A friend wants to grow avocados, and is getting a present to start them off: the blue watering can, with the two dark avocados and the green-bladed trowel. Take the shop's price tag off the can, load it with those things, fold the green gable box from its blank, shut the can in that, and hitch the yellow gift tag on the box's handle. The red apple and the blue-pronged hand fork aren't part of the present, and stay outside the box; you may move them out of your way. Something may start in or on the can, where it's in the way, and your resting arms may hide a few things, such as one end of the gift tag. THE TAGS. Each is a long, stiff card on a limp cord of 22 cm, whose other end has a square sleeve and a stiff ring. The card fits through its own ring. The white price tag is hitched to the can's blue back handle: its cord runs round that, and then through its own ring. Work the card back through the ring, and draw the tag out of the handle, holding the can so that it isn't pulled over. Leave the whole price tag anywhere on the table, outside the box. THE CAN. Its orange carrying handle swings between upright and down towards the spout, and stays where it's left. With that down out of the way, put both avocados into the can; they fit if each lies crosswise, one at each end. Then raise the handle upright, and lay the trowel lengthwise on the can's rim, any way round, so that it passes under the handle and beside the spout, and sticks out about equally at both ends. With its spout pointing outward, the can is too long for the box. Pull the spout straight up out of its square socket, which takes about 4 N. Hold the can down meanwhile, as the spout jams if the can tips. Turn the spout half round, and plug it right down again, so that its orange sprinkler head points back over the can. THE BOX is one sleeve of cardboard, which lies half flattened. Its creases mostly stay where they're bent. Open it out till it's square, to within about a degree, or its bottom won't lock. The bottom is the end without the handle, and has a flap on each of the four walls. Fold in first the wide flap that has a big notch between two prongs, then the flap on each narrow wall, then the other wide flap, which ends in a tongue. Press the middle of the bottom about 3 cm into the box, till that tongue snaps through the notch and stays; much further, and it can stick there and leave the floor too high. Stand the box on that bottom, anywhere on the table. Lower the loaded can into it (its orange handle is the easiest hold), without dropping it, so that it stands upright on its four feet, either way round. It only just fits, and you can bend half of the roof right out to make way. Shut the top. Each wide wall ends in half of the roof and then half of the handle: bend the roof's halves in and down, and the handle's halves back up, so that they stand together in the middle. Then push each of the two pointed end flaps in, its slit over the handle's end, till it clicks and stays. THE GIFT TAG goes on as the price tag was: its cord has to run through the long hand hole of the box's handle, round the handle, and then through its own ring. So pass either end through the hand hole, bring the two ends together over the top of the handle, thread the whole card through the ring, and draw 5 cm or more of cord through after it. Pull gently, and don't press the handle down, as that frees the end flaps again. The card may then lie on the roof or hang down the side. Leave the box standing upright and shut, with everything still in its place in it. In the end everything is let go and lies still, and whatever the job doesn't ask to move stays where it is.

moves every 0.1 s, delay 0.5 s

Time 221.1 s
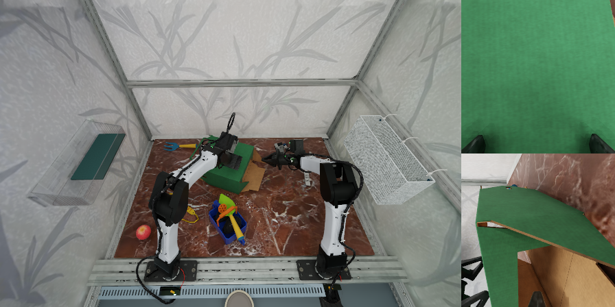C550 R547698411413539531539592493000 L505684398523582553590502457083

R498517511493502504500 L501502501
R490525504493501503500 L501502501
R486526504494501503500 L500502501
R487516502496500502500 L500502501
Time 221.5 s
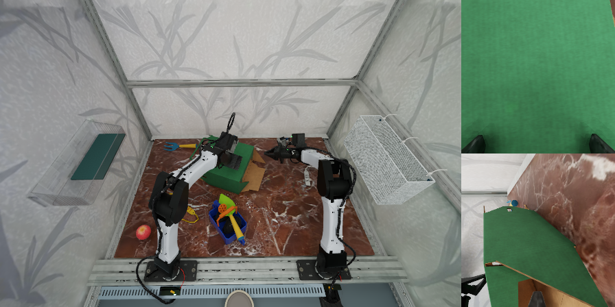C550 R551698422414539534539592493000 L505684398523582553590502457083

R492506501 L501502501
R495499494 L500502501
R496497488 L500502501
R492500479 L501502501
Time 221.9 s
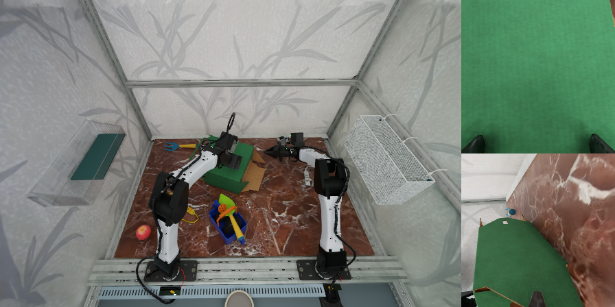C550 R551703427415539535537592489000 L505684398523582553590502457083

R488496473 L501502501
R483483476 L501502501
R481473481504500502500 L501502501
R479472487505501503500 L500502501
